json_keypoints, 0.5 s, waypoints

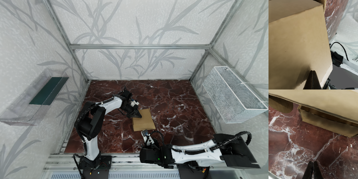R 112 -18 52, 60 30 -74, 45 -89 0, 0. L 271 13 96, -27 -78 -57, 7 -60 80, 0. Camera -49 60 798, 64 0 -77, -1 -100 0
{"right": {"points": [39.4, -53.8, 140.7, 107.1, -8.8, 51.8, 116.2, -26.7, 51.9]}, "left": {"points": [304.0, 106.5, 164.4, 271.9, 7.2, 104.4, 270.6, 19.2, 88.5]}}

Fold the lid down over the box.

{"right": {"points": [49.5, -52.1, 186.1, 114.3, -5.5, 95.9, 123.8, -23.1, 95.9]}, "left": {"points": [302.9, 101.7, 135.1, 277.0, 9.2, 62.5, 275.7, 23.1, 48.1]}}
